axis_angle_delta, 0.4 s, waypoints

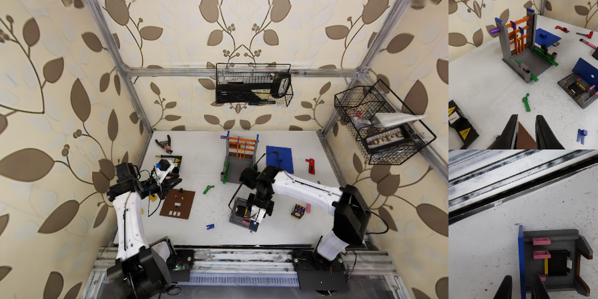R 146 -54 111, -24 11 -96, 38 93 1, 18. L 247 265 242, 57 -70 -43, -78 -63 0, 20. Camera -127 70 889, 63 1 -78, 1 -100 -1

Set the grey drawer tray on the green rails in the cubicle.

right position: -1.4 0.4 -3.2; rotation: -0.20 -0.04 0.98 3.5; gripper: 1.9
left position: 0.0 0.0 0.0; gripper: 2.0
